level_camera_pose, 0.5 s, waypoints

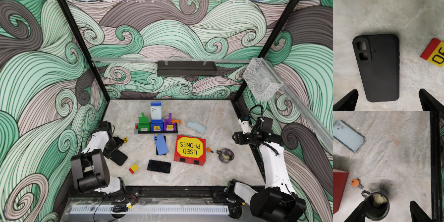R 427 702 385, -3 85 52, 100 0 5, 60. L -320 833 356, -3 100 7, 57 -4 82, 87. Camera 894, 1 77 64, 100 -1 0
R607676346497585552600500505060 L420708339497600507557496582087

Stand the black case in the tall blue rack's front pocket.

L418709336500600500553500585087
